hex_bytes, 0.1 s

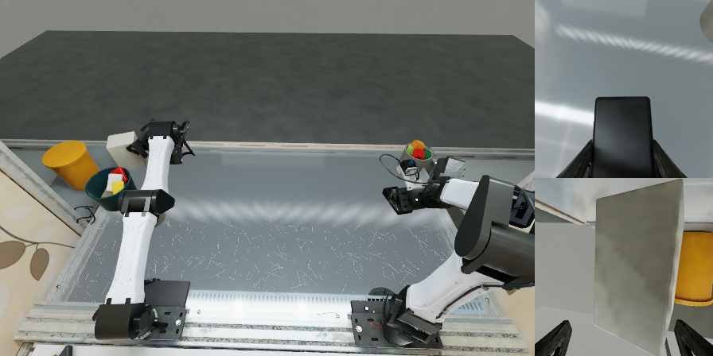R -477 595 697, -92 32 23, -22 7 -97, 95. L 423 651 472, -9 81 57, 99 -1 17, 50. Camera 715, 0 76 65, 100 0 0

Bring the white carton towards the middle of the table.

81580083380080080000080C77D80688F7F974EA2C
